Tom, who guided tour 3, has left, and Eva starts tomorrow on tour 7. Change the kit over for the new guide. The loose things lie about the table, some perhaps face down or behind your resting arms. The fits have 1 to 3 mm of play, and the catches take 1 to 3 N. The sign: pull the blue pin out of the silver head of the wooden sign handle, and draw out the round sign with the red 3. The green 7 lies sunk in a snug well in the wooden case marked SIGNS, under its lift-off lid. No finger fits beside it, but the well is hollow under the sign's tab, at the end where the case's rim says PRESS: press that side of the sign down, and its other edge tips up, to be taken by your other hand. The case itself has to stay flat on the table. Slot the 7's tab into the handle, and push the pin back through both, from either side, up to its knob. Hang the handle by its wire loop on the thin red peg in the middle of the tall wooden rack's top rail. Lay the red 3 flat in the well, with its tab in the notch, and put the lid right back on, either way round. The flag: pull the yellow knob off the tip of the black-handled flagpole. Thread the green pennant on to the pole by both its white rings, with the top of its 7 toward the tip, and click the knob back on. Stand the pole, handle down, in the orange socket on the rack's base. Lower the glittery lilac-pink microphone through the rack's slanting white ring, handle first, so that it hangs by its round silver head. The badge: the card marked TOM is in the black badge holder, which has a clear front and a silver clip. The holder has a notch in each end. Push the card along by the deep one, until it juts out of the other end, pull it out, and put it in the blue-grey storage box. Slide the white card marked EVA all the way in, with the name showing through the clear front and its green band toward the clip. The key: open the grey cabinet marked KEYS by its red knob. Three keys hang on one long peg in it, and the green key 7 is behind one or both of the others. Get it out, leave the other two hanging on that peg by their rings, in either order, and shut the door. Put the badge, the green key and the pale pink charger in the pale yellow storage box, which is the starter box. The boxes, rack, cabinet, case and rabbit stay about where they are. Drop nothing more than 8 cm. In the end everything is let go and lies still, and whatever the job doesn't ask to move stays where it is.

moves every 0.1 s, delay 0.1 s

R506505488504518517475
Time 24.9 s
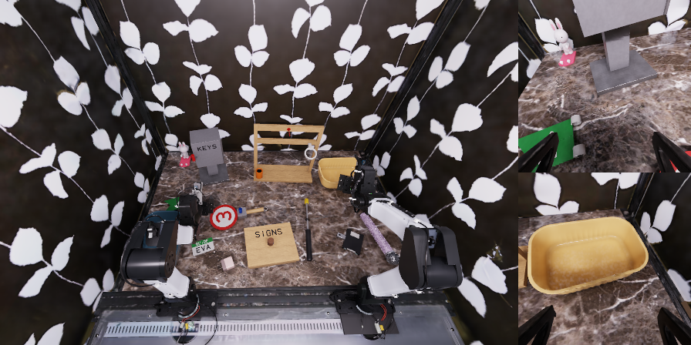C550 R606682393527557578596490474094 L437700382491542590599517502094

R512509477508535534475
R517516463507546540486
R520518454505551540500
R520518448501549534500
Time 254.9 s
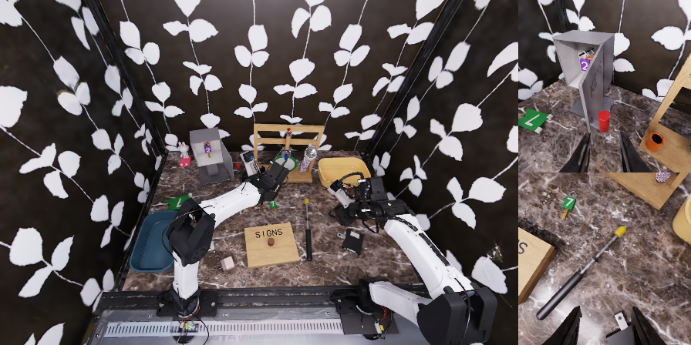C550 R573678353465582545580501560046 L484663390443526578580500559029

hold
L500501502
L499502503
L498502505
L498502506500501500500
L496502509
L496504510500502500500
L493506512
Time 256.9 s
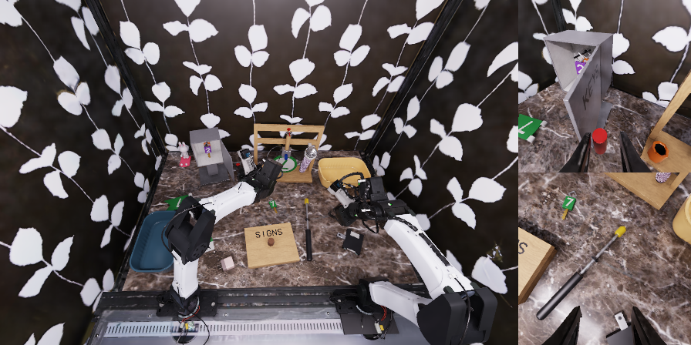C550 R573678353465582545580501560046 L481665396444525579581500558029

hold
hold
hold
L499499500500500500479
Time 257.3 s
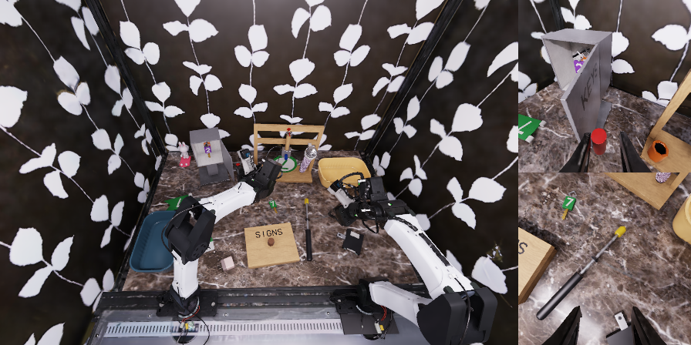C550 R573678353465582545580501560046 L481665397444526579581500558029

L499499500500500500479
L500499500500500500489
L499499500500500500494
L500499500500500500494
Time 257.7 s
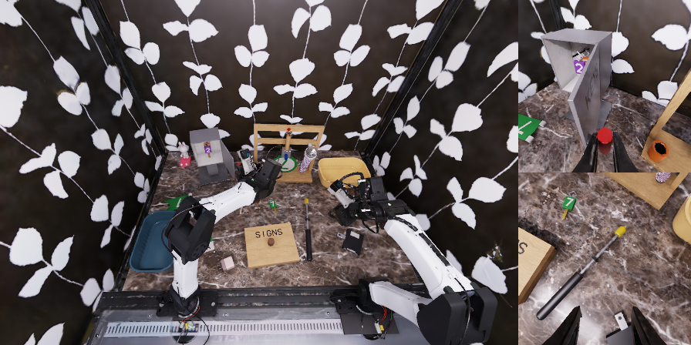C550 R573678353465582545580501560046 L481665397444526579582500558015

L500499500500500500494
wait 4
L486498493501500499490
L472497486503501498490
L460493484504503498490
L458489488505506498490
L462488498504510499490
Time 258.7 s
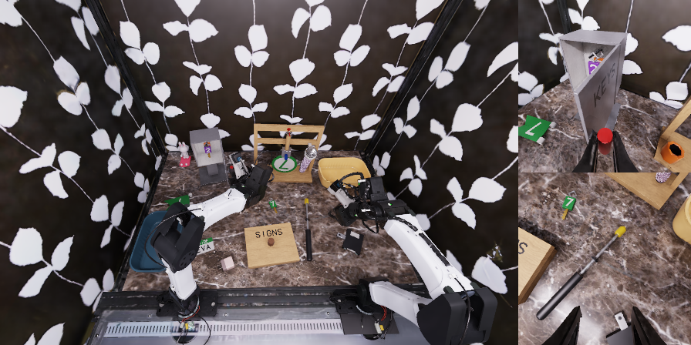C550 R573678353465582545580501560046 L470665390445525580582500557015

L465488505503513500490
L469490513502517499490
L474491518501520499490
L476492523501520500490
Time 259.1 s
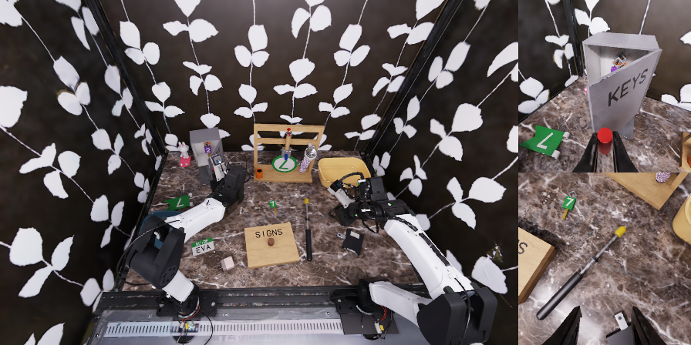C550 R573678353465582545580501560046 L453665390449525582585500553015

L478493526502519500490
L479494530502517500490
L480495532502515500490
L482496534501511499490
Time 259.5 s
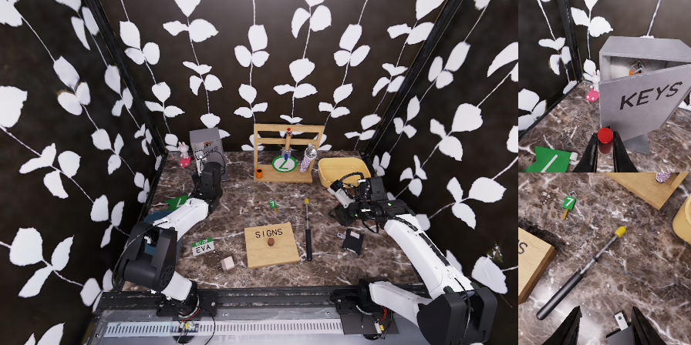C550 R573678353465582545580501560046 L440665397458526587590500544015

L483498536501507499490
L485498532501503499490
L487498527
L492498516501500499490
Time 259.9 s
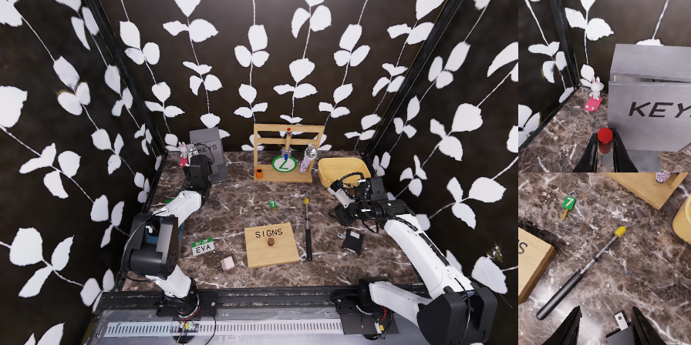C550 R573678353465582545580501560046 L433665406460526588591500542015

L495498509
L497498504
L498498504
L498498504
